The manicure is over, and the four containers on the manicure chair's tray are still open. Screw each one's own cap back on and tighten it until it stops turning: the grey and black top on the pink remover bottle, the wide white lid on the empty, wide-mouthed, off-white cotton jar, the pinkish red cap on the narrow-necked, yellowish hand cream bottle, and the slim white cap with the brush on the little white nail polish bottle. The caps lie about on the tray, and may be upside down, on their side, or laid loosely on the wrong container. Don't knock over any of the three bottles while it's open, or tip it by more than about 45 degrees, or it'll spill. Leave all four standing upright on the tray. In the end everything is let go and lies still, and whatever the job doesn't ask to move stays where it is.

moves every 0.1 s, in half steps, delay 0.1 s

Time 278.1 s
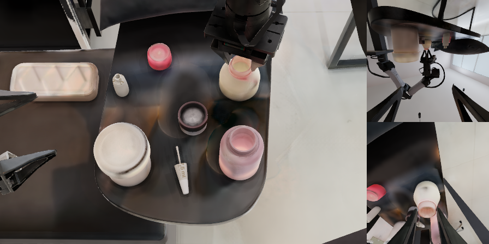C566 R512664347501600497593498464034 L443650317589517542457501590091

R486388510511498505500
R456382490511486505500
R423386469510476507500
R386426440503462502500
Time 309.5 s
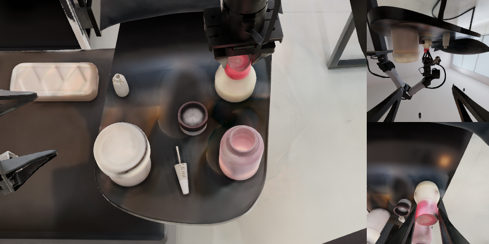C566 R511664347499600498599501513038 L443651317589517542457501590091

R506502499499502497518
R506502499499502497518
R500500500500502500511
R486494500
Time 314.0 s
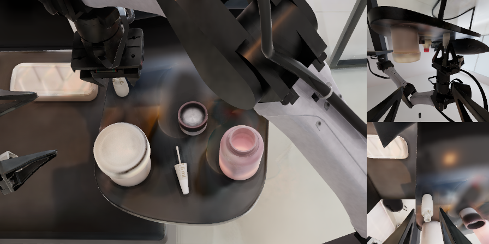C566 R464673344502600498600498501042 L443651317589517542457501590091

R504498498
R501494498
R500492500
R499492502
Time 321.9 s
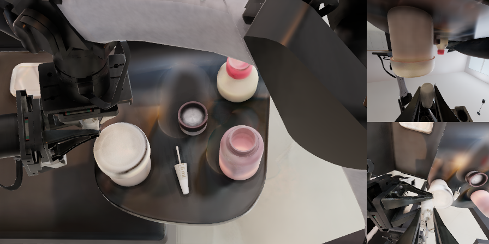C566 R460647316486599496596515522020 L461651317596517521478501598022

L500496500
hold
hold
hold
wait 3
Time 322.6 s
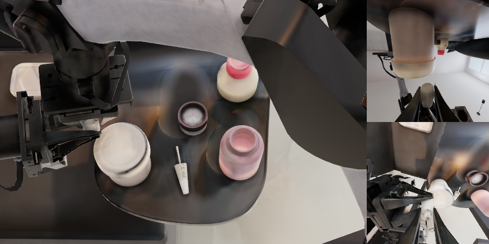C566 R460647315486599495596515522020 L461652317596517521479502598022

hold
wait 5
R499498502501500503514
R499498502501500503513
R499498502501500503507 L498496503
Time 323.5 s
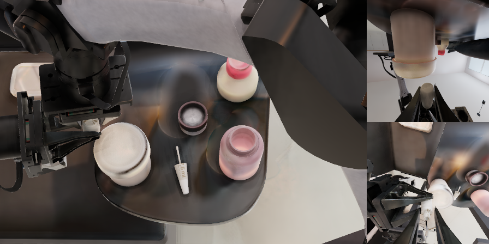C566 R460647315486599495596515522029 L461652316596518520479502598022

L499496504
L499496504
L499498504
R501472503501500503500 L499498504
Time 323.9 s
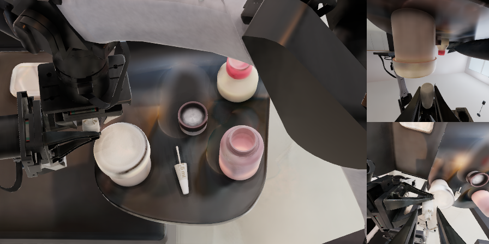C566 R460647316485599495596516522032 L461652316596518520479502598022

R498446506503502507500 L499498502
R508430503502502504500
R518420502503504502500
R558456492524508489500
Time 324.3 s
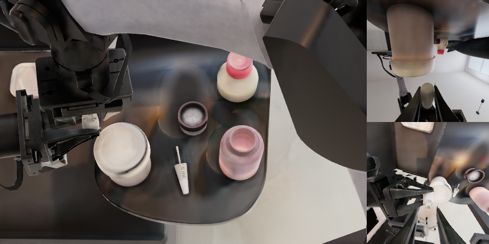C566 R461641314484599494596516522032 L461651317596517521478502598022

R591494481545512479500
R605550475565514473500
R596588484580516476500
R593604496586518485500
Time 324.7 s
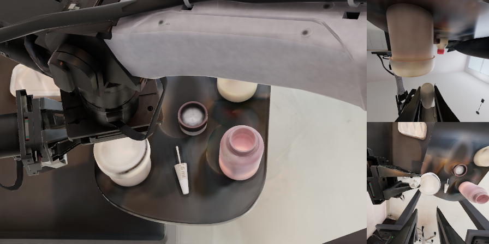C566 R471641307487598514597510524032 L461651317596517521478502598022

R599598502590520490500
R590588508583518497500
R579582514577516500500
R562562522558516502500
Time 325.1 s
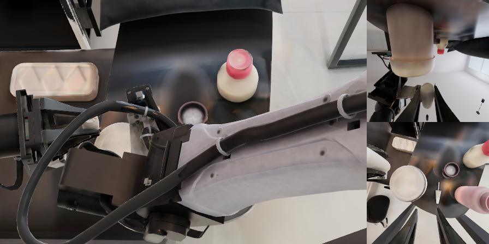C566 R482660302485586550597502525032 L461651317596517521478501598022

R551552524543514500500
R537528524531512496500
R528514519522510493500
R522506517514508493500
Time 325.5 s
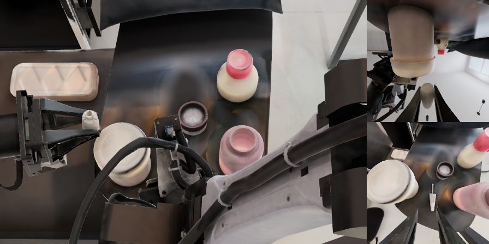C566 R487667303484575564598502522032 L461651317596517521479501598022

R518504516513508494500
R517506514512506493500
R517506514512506493500
R515506510509504494500
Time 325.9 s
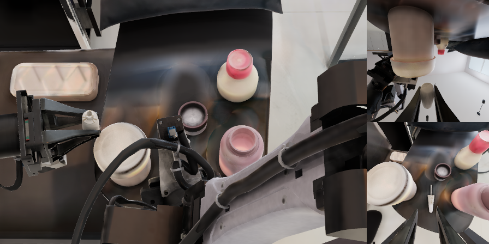C566 R488667304486573566598501520032 L461651317596517521479501598022

R510502507505502496500
R505500503
hold
hold
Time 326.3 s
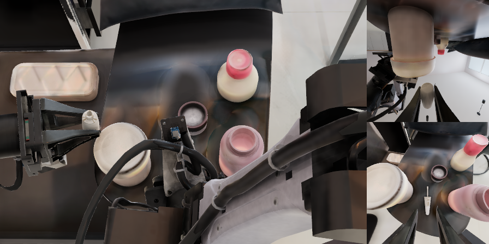C566 R489668305488572569598498519032 L461651317596517521479501598022

hold
hold
R511528502499498494507
R521554504499496490507
R521566509499496487500
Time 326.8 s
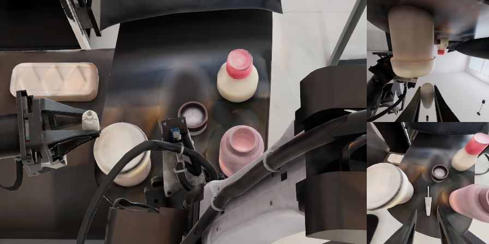C566 R489671305487571569598499519039 L461651317596517521479502598022

R512560515499498490500
R491540521499500497500
R487528520499502502500
R487512513
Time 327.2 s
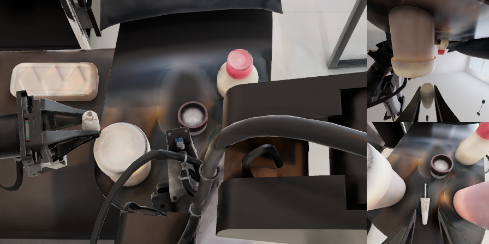C566 R490679307488571569598498519039 L461651317596517521479502598022

R487500508
R488496507
R488496507
R490498505
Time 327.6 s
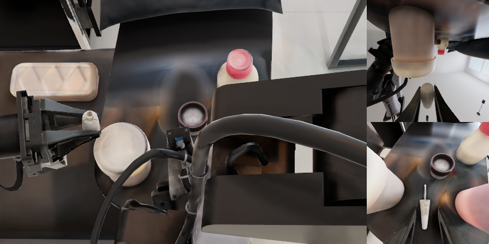C566 R490680307488571569598498519039 L461651317596517521479502598022

R488496504
R488498504
R491498503
R494500501
hold
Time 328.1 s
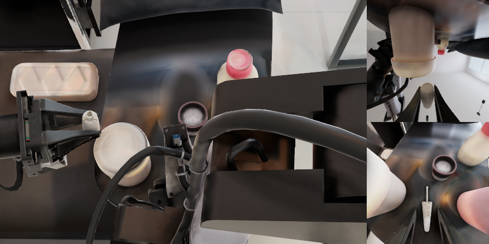C566 R489680308488571569598498519039 L461651317596517521479502598022

hold
hold
hold
hold
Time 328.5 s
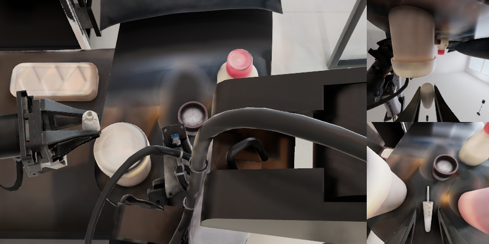C566 R489680308488572569598498519039 L461651317596517521479502598022

R500498500500500500495
R500498500500500500495
R499498502500500500494
R497498501502500501494
R497498501500500500494
